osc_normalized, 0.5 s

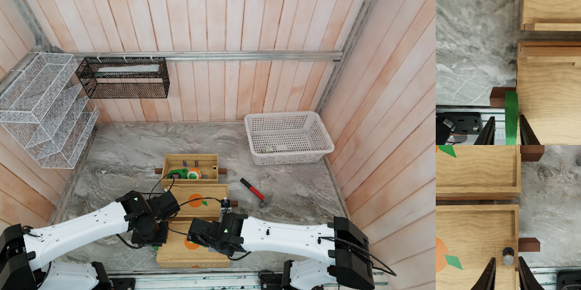R 123 -91 110, 34 -1 -94, -2 -100 0, 25. L 123 136 93, -1 1 -100, -2 -100 -1, 25. Camera -119 -62 882, 63 -1 -77, -2 -100 0

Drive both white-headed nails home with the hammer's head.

[0.337, -0.157, 0.287, 0.152, 0.137, 0.492, 0.18, 0.016, -0.018, 0.122, -0.008, -0.018, -0.004, 0.45]
